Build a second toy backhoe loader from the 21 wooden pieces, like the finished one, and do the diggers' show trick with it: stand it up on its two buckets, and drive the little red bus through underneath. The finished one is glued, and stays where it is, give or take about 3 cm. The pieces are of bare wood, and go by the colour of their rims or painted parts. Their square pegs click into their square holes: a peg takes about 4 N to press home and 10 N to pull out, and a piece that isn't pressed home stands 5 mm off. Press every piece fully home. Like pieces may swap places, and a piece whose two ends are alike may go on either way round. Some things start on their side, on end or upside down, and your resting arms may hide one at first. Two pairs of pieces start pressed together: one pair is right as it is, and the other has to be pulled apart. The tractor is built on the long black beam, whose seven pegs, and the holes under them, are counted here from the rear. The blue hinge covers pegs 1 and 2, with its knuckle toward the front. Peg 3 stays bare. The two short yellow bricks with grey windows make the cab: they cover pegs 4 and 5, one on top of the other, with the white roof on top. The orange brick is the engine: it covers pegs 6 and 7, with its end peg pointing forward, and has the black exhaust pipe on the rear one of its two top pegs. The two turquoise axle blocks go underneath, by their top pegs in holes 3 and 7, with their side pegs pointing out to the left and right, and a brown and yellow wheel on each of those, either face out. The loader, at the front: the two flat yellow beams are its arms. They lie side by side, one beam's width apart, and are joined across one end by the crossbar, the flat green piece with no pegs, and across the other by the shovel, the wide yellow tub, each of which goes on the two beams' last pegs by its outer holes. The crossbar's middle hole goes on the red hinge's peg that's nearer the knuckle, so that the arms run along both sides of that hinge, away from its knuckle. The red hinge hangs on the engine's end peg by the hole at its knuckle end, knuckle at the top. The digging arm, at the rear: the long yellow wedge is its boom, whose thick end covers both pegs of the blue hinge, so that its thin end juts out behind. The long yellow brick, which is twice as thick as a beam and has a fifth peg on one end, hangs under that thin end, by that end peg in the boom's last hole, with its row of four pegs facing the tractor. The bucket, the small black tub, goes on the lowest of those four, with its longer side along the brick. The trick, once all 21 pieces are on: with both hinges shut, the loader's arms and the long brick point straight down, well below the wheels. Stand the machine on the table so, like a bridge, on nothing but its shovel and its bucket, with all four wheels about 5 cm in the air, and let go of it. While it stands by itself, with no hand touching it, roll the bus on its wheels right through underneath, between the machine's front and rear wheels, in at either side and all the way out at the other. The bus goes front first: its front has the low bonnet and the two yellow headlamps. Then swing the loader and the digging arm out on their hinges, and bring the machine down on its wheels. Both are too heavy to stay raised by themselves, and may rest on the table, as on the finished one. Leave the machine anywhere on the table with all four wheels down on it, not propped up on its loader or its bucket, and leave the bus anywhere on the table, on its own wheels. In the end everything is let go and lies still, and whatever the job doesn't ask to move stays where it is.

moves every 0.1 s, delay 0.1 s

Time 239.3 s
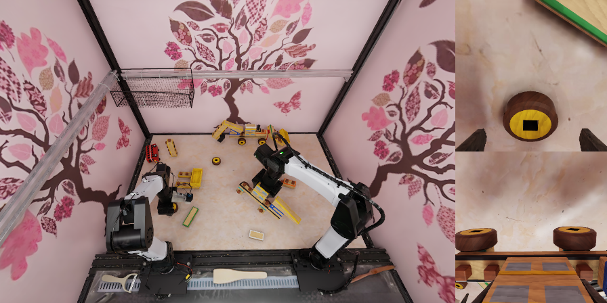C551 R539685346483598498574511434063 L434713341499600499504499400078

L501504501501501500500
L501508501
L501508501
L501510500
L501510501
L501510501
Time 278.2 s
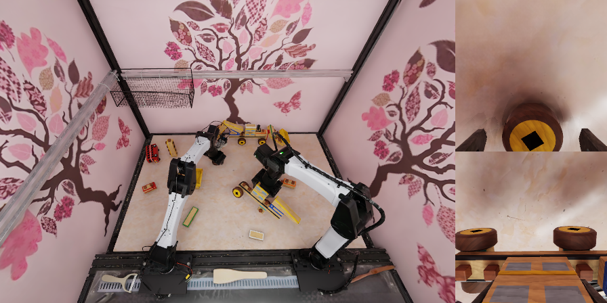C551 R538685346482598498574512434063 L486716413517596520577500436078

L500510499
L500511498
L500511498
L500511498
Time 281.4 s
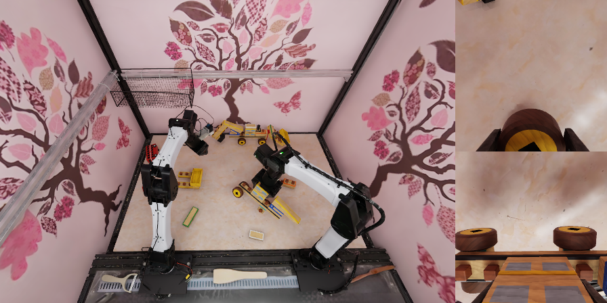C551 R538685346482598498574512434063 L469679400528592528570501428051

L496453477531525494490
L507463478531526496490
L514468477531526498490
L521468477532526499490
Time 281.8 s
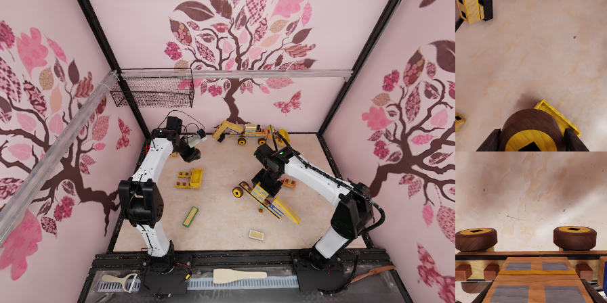C551 R538685346482598498574512434063 L465673389538584538556513418051

L524468477533525499490
L530470477533525500490
L535473476532524501490
L528472486527519500490
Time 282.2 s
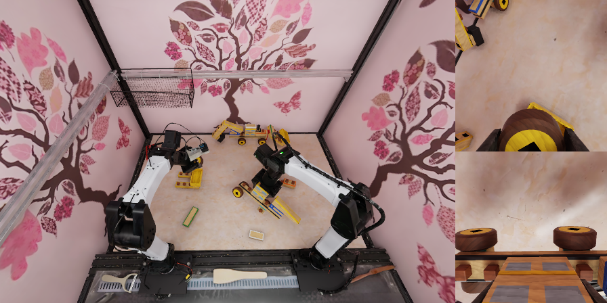C551 R538685346482598498574512434063 L470673378545576546538531413051

L528473487525517499490
L529475485525516499490
L529478482523515500490
L533478479523515500490
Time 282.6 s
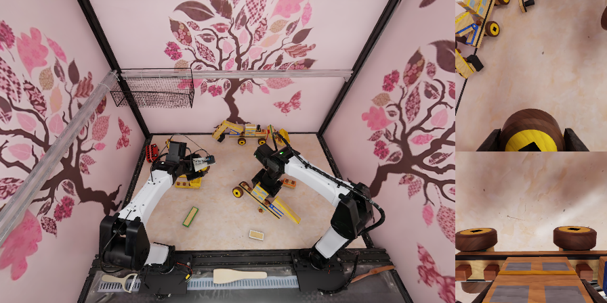C551 R538685346482598498574512434063 L479674368552569550521546414051

L531476482524513500490
L530479481524512500490
L531480480524511500490
L531479481524510499490
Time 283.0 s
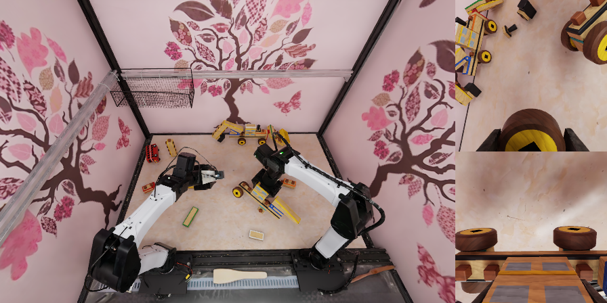C551 R538685346482598498574512434063 L488676360558564551509556418051

L532479480524510499490
L522477490520506498490
L521477491519505497490
L523478488520505496490
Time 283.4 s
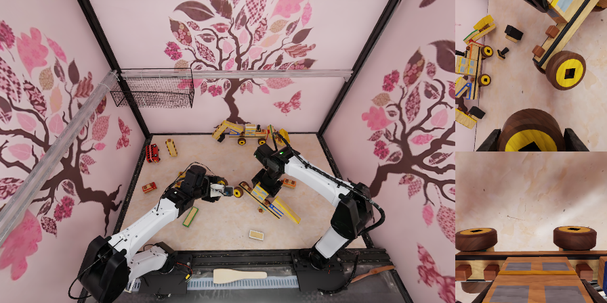C551 R538685346482598498574512434063 L498678350562559552498567426051

L528481481520507496490
L523478486517506496490
L521478490517504495490
L523482489517504494490
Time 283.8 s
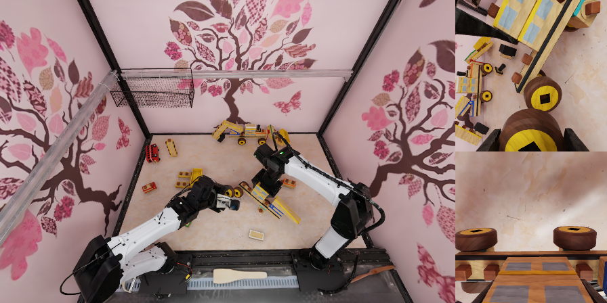C551 R538685346482598498574512434063 L505680342566555551491573433051

L527488481517505495490
L523485486515504494490
L522483489516503493490
L523487489516502492490
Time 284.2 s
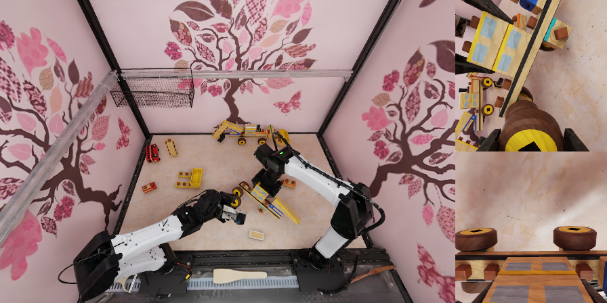C551 R538685346482598498574512434063 L511685334569553550484578439051

L526494483516503492490
L522490488513503492490
L521487491513502490490
L525486490513502488490
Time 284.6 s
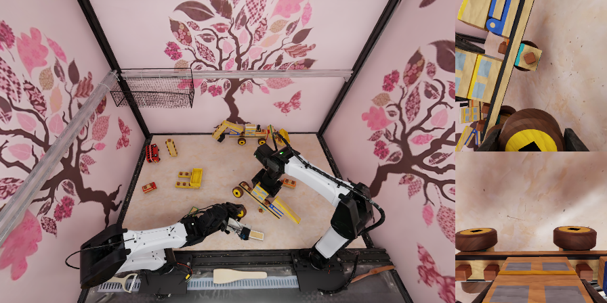C551 R538685346482598498574512434063 L517692325571549550480582447051

L528494484514503489490
L523489489511503490490
L527479505511500487490
L532470516511499484490
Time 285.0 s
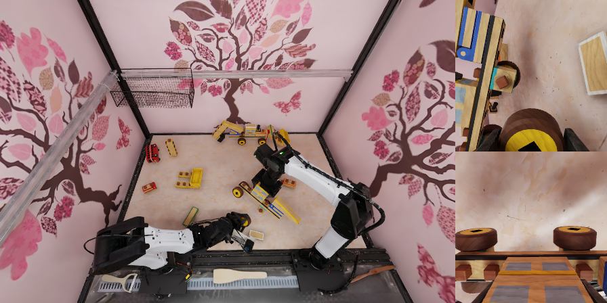C551 R538685346482598498574512434063 L522699319574547549477585453051

L532472517509499485490
L531468519508500485490
L530461521508500484490
L527463521507500485490
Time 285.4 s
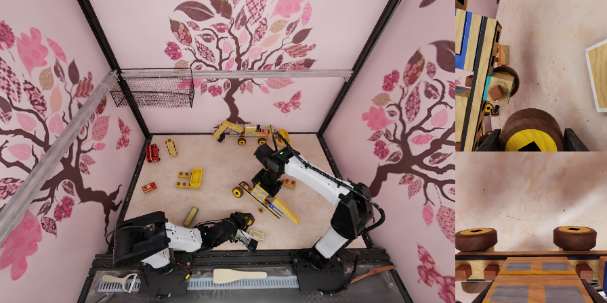C551 R538685346482598498574512434063 L527702322574544551479587456051

L522467515506500488490
L517471509505501490490
L513474506505502491490
L511477506504502492490
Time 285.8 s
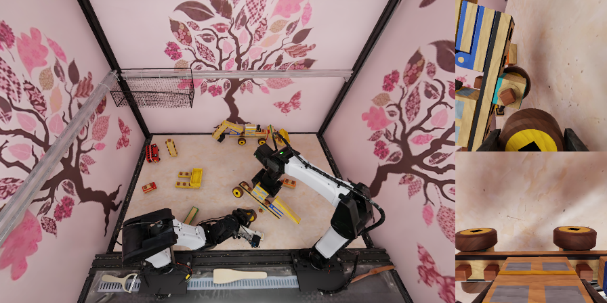C551 R538685346482598498574512434063 L529701324574541553482588457051

L509480505504502493490
L508482505503501493490
L508482505503501493490
L508482505503501493490
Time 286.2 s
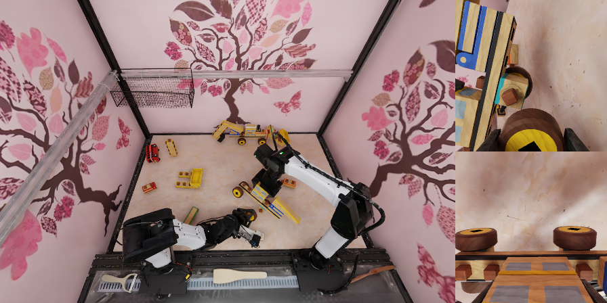C551 R538685346482598498574512434063 L529701325575541553482588457051

L508482506503501493490
L508482506503501493490
L508482507503501494490
L508481506503501494490
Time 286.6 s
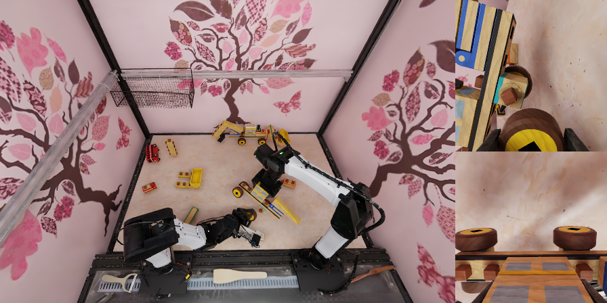C551 R538685346482598498574512434063 L529701325574541553482588457051

L508481506503501493490
L508481505503501493490
L508481505503501493490
L509481504503502493490
L509481504503502493490
L508482504503501494490
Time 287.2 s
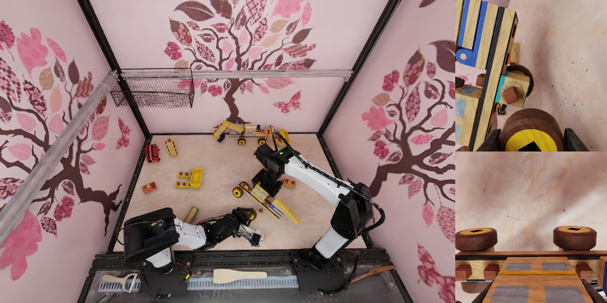C551 R538685346482598498574512434063 L529700326575539553483589457051

L507485502503501495490
L506488502502501497490
L505490502501501497490
L504493501
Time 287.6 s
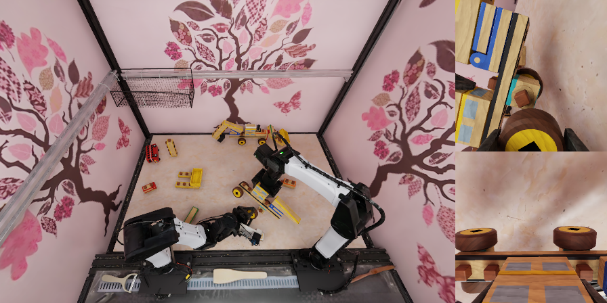C551 R538685346482598498574512434063 L530698326577536553486590459051

L502495501
L500498500
hold
hold
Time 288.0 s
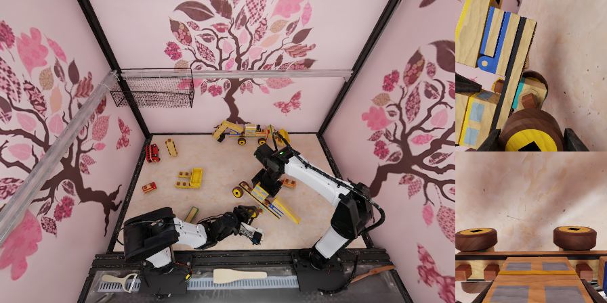C551 R538685346482598498574512434063 L531697327577535553486590459051

hold
L509494497502501501490
L517490495504503501490
L518490494505503502490
L516497492505503505490
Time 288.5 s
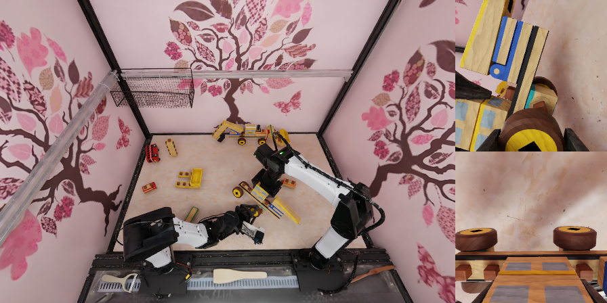C551 R538685346482598498574512434063 L534693327579532552488592462051

L511507491504502509490
L507512493503501510490
L501517497502499510490
L495523501500498510490
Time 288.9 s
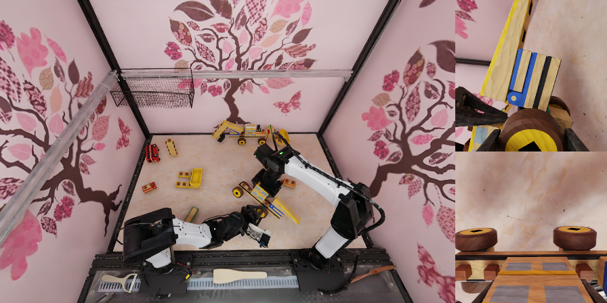C551 R538685346482598498574512434063 L539689324581531550485593467051

L492525502499498509490
L492525502499498509490
L492524501499498508490
L493523501499498508490
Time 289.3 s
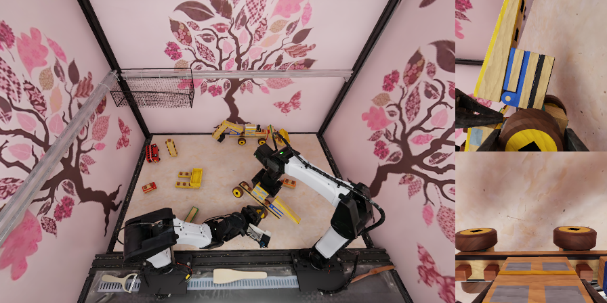C551 R538685346482598498574512434063 L539691324580533550483593467051

L494523502499498507490
L494522502499498507490
L493520503499498507490
L494517503499498506490
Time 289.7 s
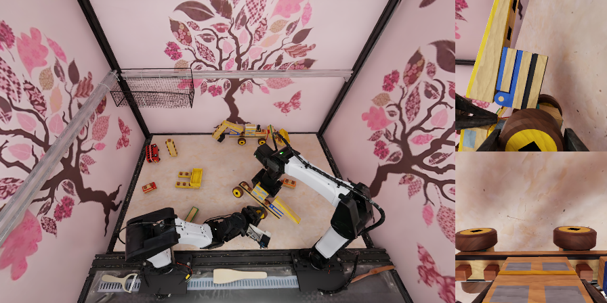C551 R538685346482598498574512434063 L539692324579534550481592467051

L494517503499498506490
L494517503499498506490
L494517503499498505490
L494515503499498505490
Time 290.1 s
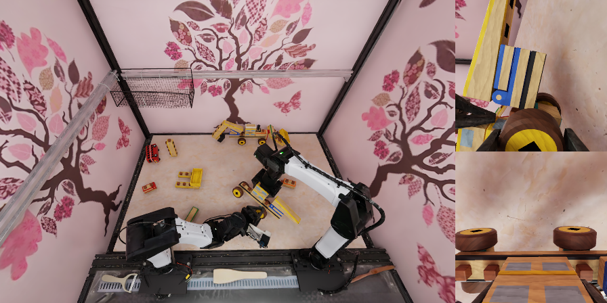C551 R538685346482598498574512434063 L538694325579535551480592467051

L495511502499498504490
L496508501500498503490
L496507501
L497506501
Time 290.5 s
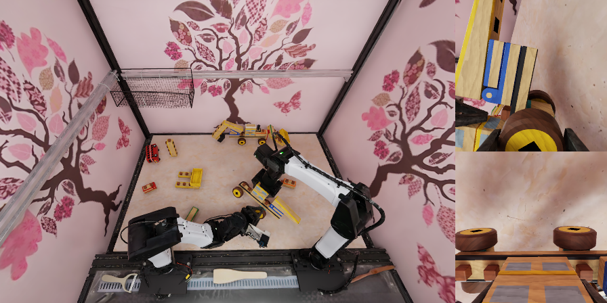C551 R538685346482598498574512434063 L538695325577537552479592466051

L497506500
L498506499
L498505499
L499504499
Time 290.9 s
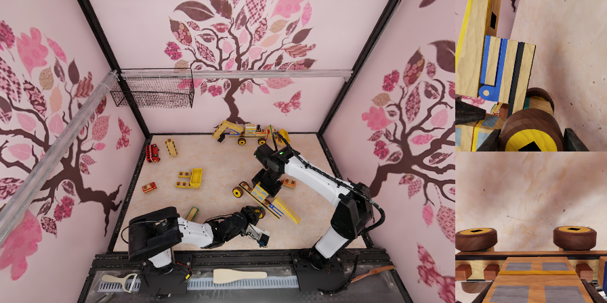C551 R538685346482598498574512434063 L537696326576538553478592466051

L498503499
L499502499
L499502499
hold
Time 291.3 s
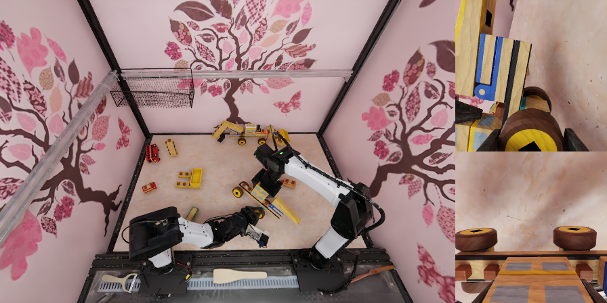C551 R538685346482598498574512434063 L537696325576538553478591466051

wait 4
L500500501
hold
L500500501501500501490
hold
hold
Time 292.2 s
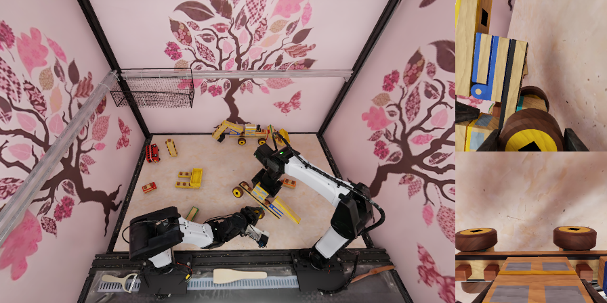C551 R538685346482598498574512434063 L537697325576539553477591466051

L501499500
hold
hold
hold
hold
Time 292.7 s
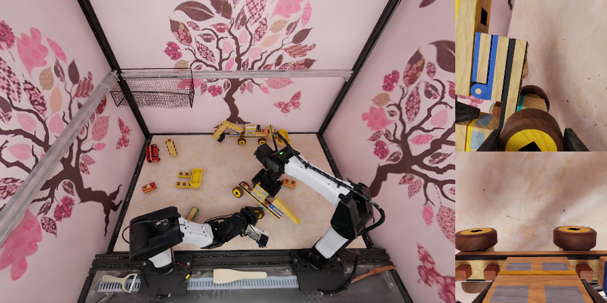C551 R538685346482598498574512434063 L536697326575539553477591466051

L502499501
L502499501
L502499501
L503498501
L503498501
L503498502
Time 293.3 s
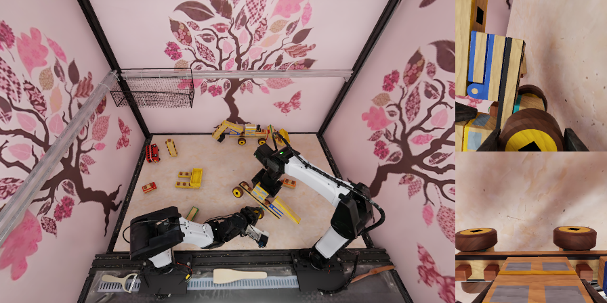C551 R538685346482598498574512434063 L536698326575540553476591466051

L503497502
L503497501
L503497501
L503498501
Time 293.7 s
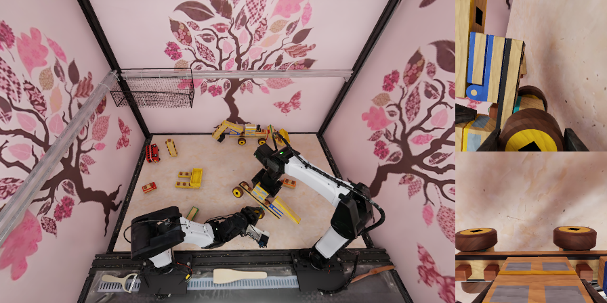C551 R538685346482598498574512434063 L537698326575540553476591466051

L503498501
L502498501
L502498501
L501498502
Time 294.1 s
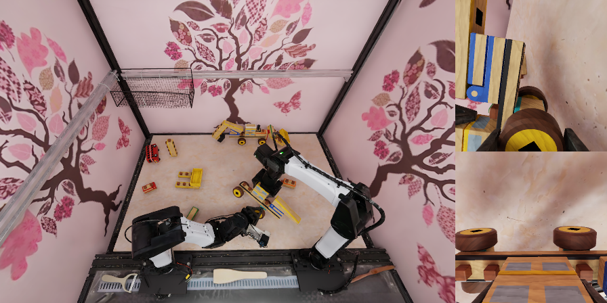C551 R539685346483599498574512434063 L537698326575539553476591467051

L501499502
L501499503
R498500498 L507495506501501497490
R498500497499500501490 L512491509501501496490
R496499495498499502490 L507496507500500498490
R494499492496499503490 L500503503500500500490
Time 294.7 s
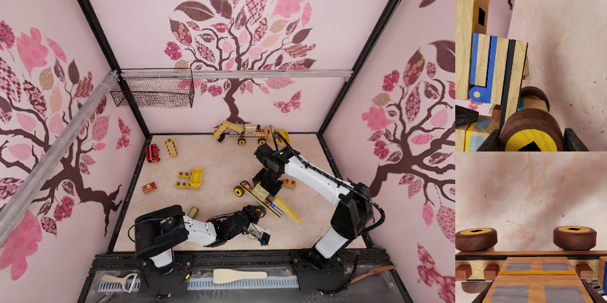C551 R540685347484599500574512434063 L539698328575539553476591467051

R492498490495499504490 L497502500
R492498488494499504490 L497502501
R491497486493499505490 L497502501500499500490
R489497483492499506490 L496503502
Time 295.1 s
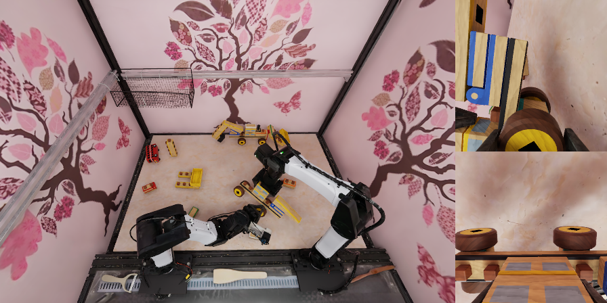C551 R539685347484599500574512434063 L539698328575539553476591467051

R489497483492499506490 L496503502
R489496483492499506490 L496503502
R489497483492499506490 L496503502
R489497483492499506490 L496503502
R489497483492499506490 L496503502
R489497483492499506490 L497503501
R490497484492499506490 L497503501
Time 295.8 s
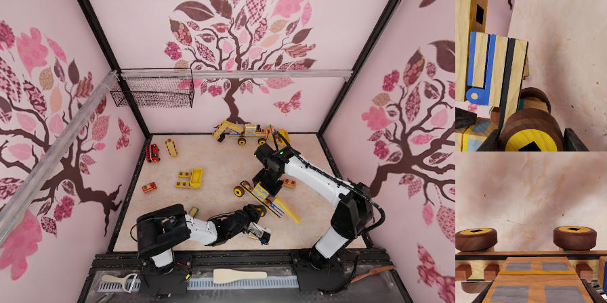C551 R539685347483599499574512434063 L539698328576538553477591467051

R490497485493499505490 L497502501
R491497486493499505490 L497502501
R493497488494500504490 L498502502
R496498492496500503490 L499501500
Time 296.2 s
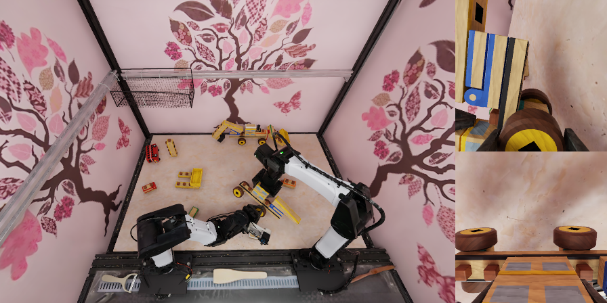C551 R539685346482598498574512434063 L539698328576538552477592467051

R498499496498500502490 L500501498499500501490
R499499499499500501490 L500501497
R501500501500500500490 L501500496499501500490
R502500502 L501500496
R502500503501500500490 L500499493
R502500504 L498498491
R502500504 L497498491
R502500505 L497498492
R502500506 L498498494
R503501507503500499490 L499498494
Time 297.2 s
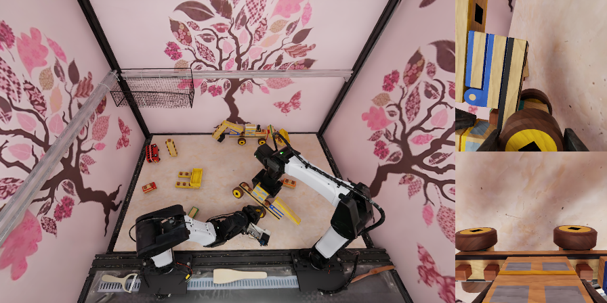C551 R538685345481598496574511434063 L539698327577538552477592467051

R503501507503500498490 L499498494
R503501507503500498490 L499498495
R503501507503500498490 L499499497
R504501508504500498490
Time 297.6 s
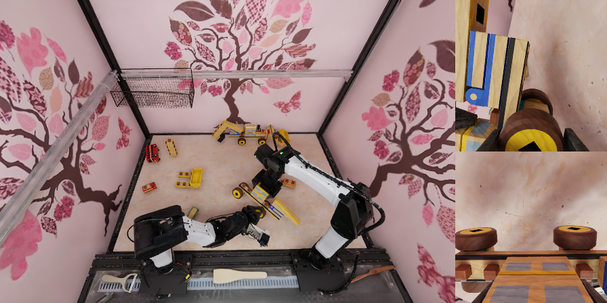C551 R538685345481598495574511434063 L538698326576539552477591466051

R504501508504500498490
R504501508504501498490
R504501507504501498490
R504501507503500498490
R504501506503500497490
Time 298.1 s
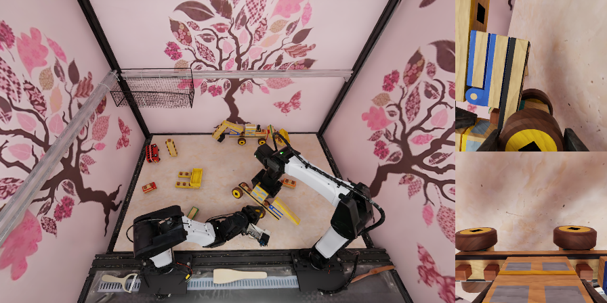C551 R538684345480598496574512434063 L538698327576539553477591466051

R504501506503500497490
R503501505503500498490
R503501505503500498490
R503501504502500498490
R503501503
R503501503
R503501503
R503501503
R503501503
R503500503
R503500503
R503500503
R503500503
R503500503 L505497505501500499490
R503500503 L510493510501500498490
R503501502 L510493510501500498529
R502501502 L510494506501501498529
L509495504501501498521
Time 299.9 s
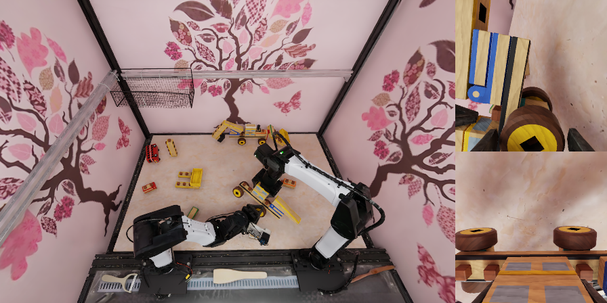C551 R540684347485599499575511434063 L538697327576538553478591466067

R492500493496500505490 L509495504
R488499490495500507490 L509495504
R488499490495500508490 L509496504
R489499491495500507490 L508496504
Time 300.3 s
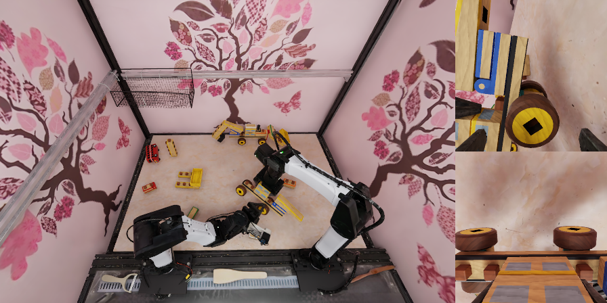C551 R541685348488599502575510434063 L539697328576538553478592466078

R490499491495500506490 L505497503
R493499492496500505490 L493495493
R496500494497500503490 L482493484
R498500496 L471489479500500500492
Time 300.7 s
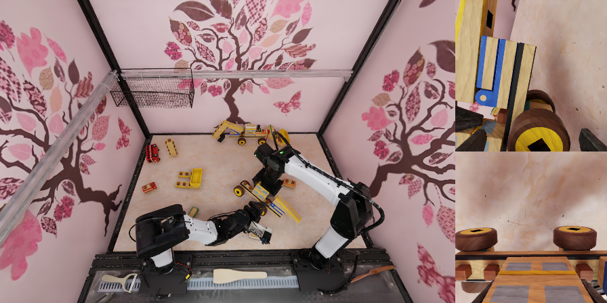C551 R539685347483599499575512434063 L539696328577537552478592467078

R500500497 L464486479499498500492
L462487496496493499495
L458494511492489499500
L457501521489486500500
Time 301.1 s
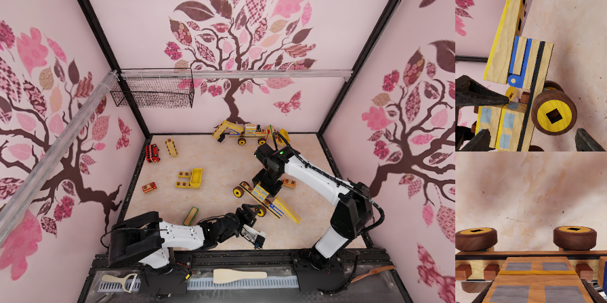C551 R539685346483598497574511434063 L531687324578532553485593467071

L455506526487484500500
L457508525486485499500
L461512520486487499500
L461515519485488498500
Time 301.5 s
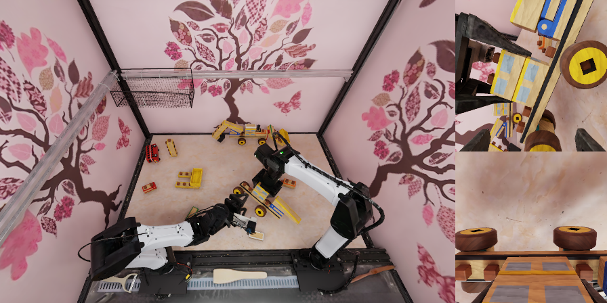C551 R539685346483598497574511434063 L519683335570533564496590458071

L461515519485488496500
L464515517486489496500
L465513517486489495500
L466512517486489494500
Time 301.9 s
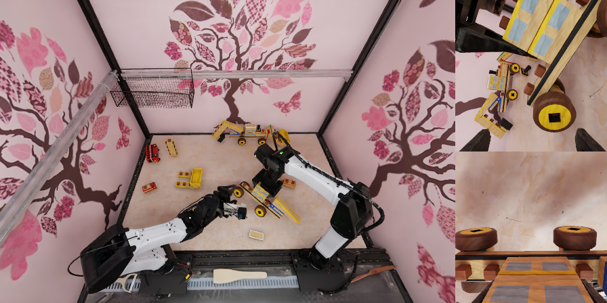C551 R539685346483598497574511434063 L508683344562536569507586449071

L467511516487489494500
R491496501504496499490 L469509517487489493500
R482494502507492499490 L470507519487489491500
R477492503508490498490 L473504520489490491500
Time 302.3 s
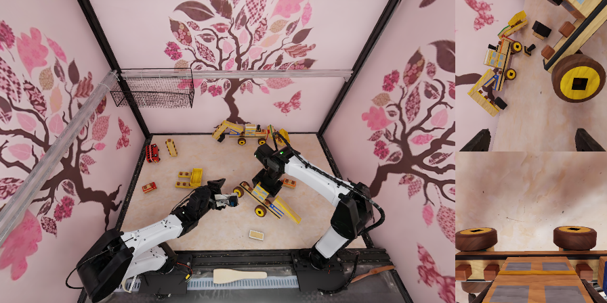C551 R538685346483599498575512435063 L499684352556539574519581444071

R475494506510488496490 L473502521490489490500
R476499509511488494490 L474500522490489490500
R480507510510488491490 L475502521490490490500
R480512509511488490490 L473502522490489489500
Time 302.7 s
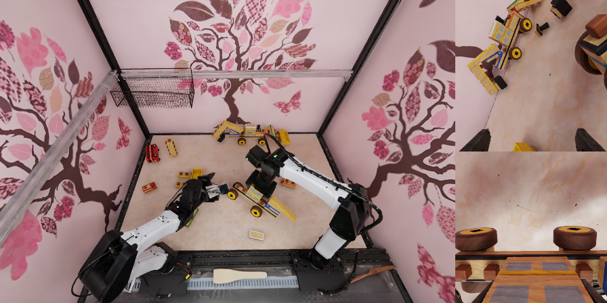C551 R530683343486599504583514446063 L487684362547540579535573442071

R479510511512487490490 L472503521490489489500
R479507512513488491490 L474503520491490489500
R477505512514487491490 L474502521491489489500
R476505512515487491490 L474503522491489488500
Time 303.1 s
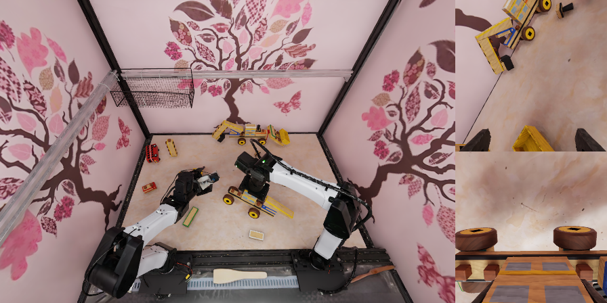C551 R525686342493599510590510457063 L477684370540542582550565442071

R478505511514487491490 L476502520492489489500
R477505510514487491490 L474502521492488488500
R477506509515487490490 L473501522493488487500
R478505509515488490490 L474501521493489488500
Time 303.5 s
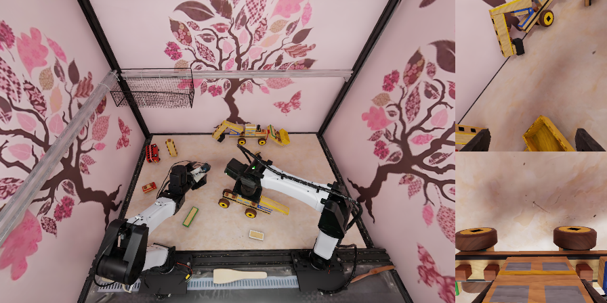C551 R519687341499598518595507470063 L467685378533543584563556447071

R483512508512490491490 L473501522493488487500
R490517510510493492490 L473501523494488487500
R495519511508495493490 L475501522494488488500
R498521511507496494490 L473502522494488487500
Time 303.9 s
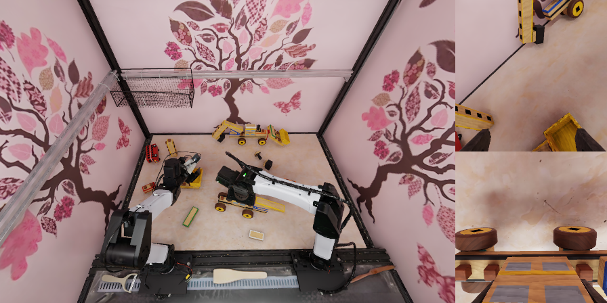C551 R515690340501597524597504478063 L457685387525544586576546454071

R499523509505497494490 L472501523494487486500
R499521509505497494490 L474502521495488487500
R498518509504498495490 L473503521495487487500
R498517508504498495490 L473504521494487486500
